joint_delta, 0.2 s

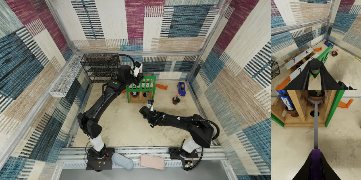R joints 53 91 52 -18 36 42, 302 -68 94, 73 0 -68, 0 -100 0, 21. L joints -32 101 109 -29 12 4, 433 -4 383, 67 -66 -35, -70 -72 1, 22. Camera -124 30 897, 64 1 -77, -1 -100 -2

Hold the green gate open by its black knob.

R467534518558452462479 L500500500500500500478
